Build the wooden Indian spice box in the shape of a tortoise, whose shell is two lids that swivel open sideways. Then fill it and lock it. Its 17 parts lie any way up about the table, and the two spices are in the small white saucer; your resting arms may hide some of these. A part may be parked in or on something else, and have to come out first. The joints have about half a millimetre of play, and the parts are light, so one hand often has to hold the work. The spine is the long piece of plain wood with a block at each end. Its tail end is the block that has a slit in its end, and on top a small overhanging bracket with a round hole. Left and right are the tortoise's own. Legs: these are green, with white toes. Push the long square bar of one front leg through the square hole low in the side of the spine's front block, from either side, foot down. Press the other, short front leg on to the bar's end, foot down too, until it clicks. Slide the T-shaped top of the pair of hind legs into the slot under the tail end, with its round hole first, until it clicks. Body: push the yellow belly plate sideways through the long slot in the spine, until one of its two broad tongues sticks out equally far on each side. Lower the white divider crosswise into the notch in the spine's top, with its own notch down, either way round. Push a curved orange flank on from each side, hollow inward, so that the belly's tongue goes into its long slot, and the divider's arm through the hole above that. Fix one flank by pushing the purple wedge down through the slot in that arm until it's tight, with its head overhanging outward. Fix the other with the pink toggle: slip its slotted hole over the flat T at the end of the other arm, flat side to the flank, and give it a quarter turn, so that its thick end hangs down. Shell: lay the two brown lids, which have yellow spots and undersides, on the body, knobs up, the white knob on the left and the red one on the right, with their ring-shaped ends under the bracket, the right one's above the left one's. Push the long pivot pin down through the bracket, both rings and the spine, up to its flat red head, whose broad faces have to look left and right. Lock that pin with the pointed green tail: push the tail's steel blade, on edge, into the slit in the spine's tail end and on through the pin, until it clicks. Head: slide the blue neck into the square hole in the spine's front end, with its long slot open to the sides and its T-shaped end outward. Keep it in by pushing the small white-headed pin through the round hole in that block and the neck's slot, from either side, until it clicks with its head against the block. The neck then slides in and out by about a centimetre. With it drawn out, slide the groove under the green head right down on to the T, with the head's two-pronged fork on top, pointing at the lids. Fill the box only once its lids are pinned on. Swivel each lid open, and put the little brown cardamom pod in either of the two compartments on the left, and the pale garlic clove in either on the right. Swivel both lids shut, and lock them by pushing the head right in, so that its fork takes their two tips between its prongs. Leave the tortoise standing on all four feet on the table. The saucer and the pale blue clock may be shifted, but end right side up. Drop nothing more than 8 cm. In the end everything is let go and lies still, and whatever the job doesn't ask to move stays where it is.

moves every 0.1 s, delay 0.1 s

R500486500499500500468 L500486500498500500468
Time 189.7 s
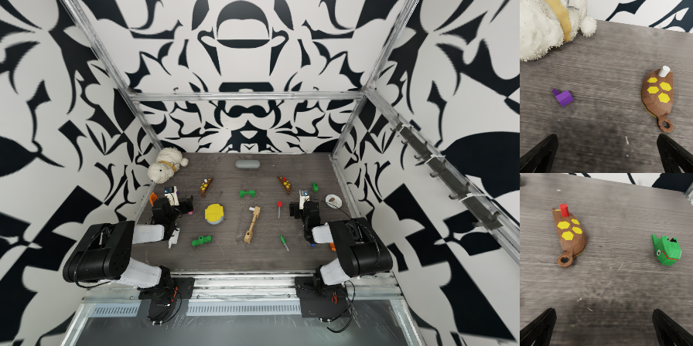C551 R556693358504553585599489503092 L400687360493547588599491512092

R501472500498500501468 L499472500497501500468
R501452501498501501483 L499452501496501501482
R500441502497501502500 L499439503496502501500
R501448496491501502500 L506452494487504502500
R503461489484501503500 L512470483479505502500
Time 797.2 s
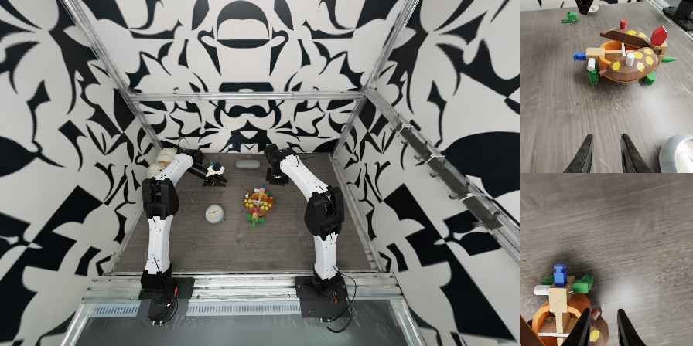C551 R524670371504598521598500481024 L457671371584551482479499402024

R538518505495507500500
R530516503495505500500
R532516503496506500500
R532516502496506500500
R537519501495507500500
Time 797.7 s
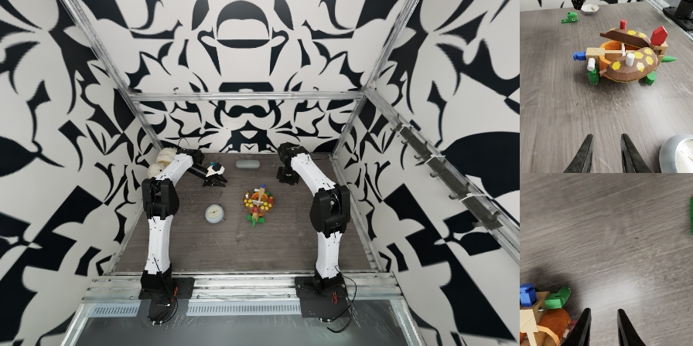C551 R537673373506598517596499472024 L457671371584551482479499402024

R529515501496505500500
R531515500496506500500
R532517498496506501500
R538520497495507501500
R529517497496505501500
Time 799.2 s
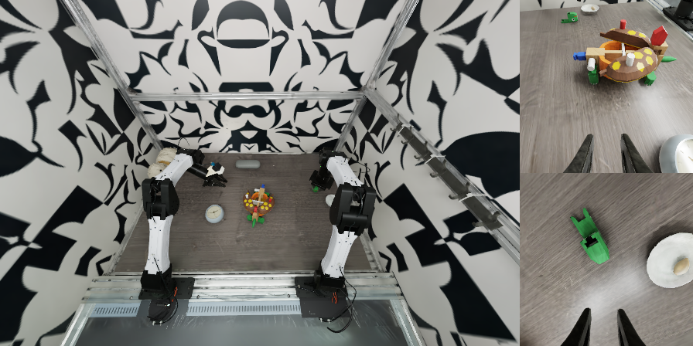C551 R579680370506600507582499442024 L457671371584551482479499402024

R535519484495508503500
R526516487496506503500
R526518485495506503500
R523519483495506503500
R524520482495506503500
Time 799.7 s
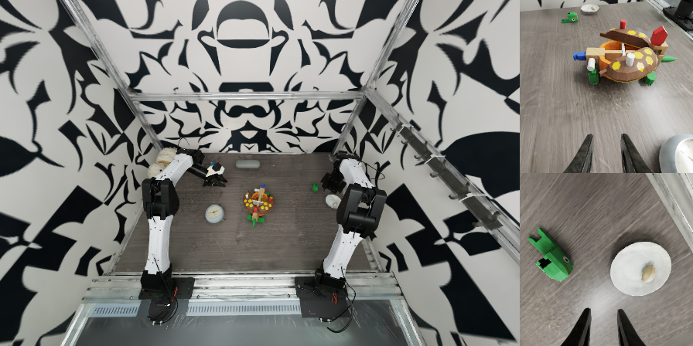C551 R591682365504600505575500434024 L457671371584551482479499402024

R523520482495506503500
R516517487496504503500
R510518490496502503500
R506520491496501503500
R506521490496501503500
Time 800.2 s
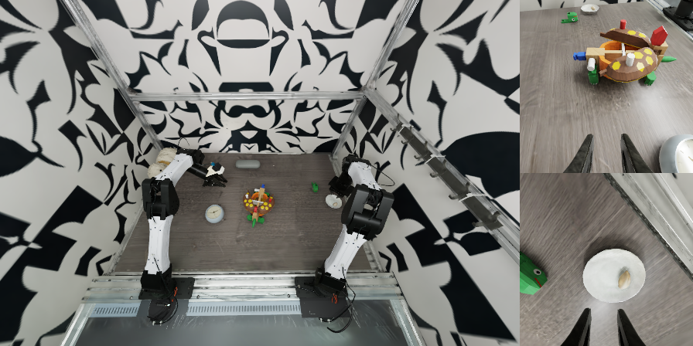C551 R598684362503600503571501429024 L457671371584551482479499402024

R507522489496502503500
R506521490496502503500
R505520491496501502500
R505520491496501502500
R505520491496501503500
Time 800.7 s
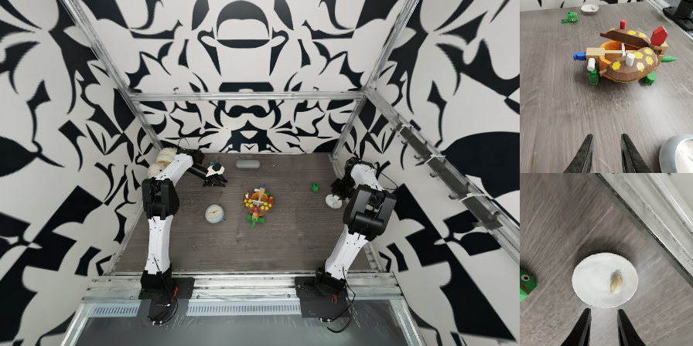C551 R601686360502600503569501427024 L457671371584551482479499402024

R503519492496501503500
R501518493496500502500
R498518494496500502500
R497517494495500503500
R497516494496500502500
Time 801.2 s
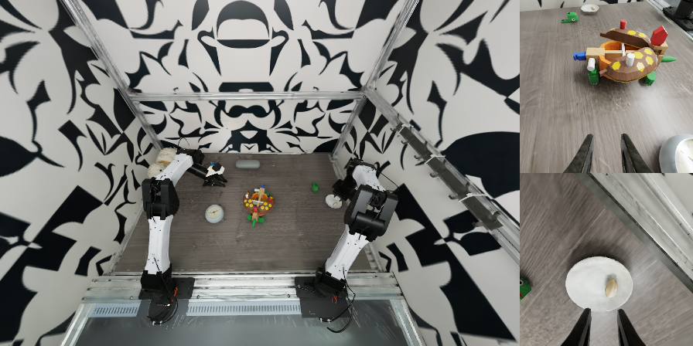C551 R603687359502600503568501426024 L457671371584551482479499402024

R498516494496500502500
R498515495496500502500
R498512496497500502500
R499507498
R500502499
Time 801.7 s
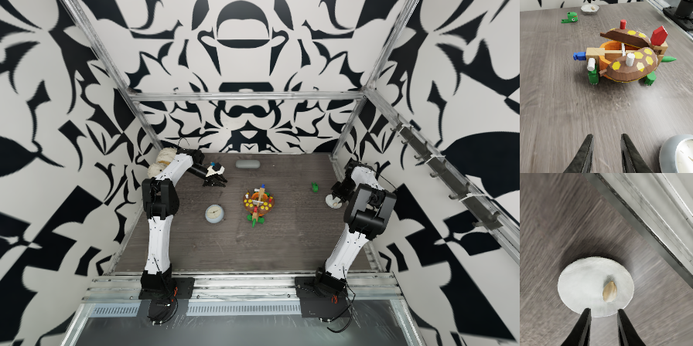C551 R602691358500600500568500426024 L457671371584551482479499402024

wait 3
R501500500500502500500
hold
R501501500500503500500
R501501500500504500500
R501501500500505500500
R501502499500505500500
R501502499500505500500
R501502499499506500500
